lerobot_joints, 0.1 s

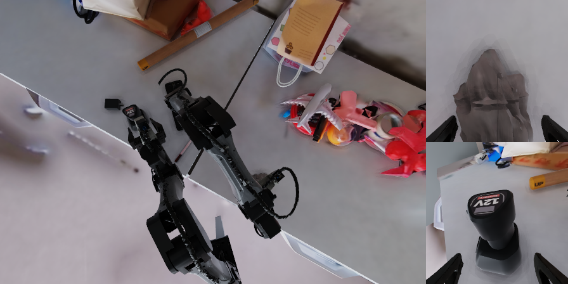R joints 104 131 67 48 -4 12, -151 256 63, -29 91 -28, 95 24 -22, 81. L joints -72 126 96 -59 -17 -93, 178 -76 36, 28 7 -96, 37 -93 4, 90. Camera 47 3 812, 5 16 -99, 96 -28 0
{"right_j1.pos": 103.9, "right_j2.pos": 131.1, "right_j3.pos": 66.7, "right_j4.pos": 48.3, "right_j5.pos": -3.8, "right_j6.pos": 11.9, "right_grip.pos": 87, "left_j1.pos": -71.9, "left_j2.pos": 125.8, "left_j3.pos": 96.1, "left_j4.pos": -58.9, "left_j5.pos": -16.9, "left_j6.pos": -93.5, "left_grip.pos": 97}

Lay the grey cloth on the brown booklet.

{"right_j1.pos": 103.9, "right_j2.pos": 109.9, "right_j3.pos": 51.7, "right_j4.pos": 42.1, "right_j5.pos": -3.4, "right_j6.pos": 9.0, "right_grip.pos": 88, "left_j1.pos": -71.1, "left_j2.pos": 127.3, "left_j3.pos": 94.5, "left_j4.pos": -57.5, "left_j5.pos": -16.5, "left_j6.pos": -94.3, "left_grip.pos": 98}
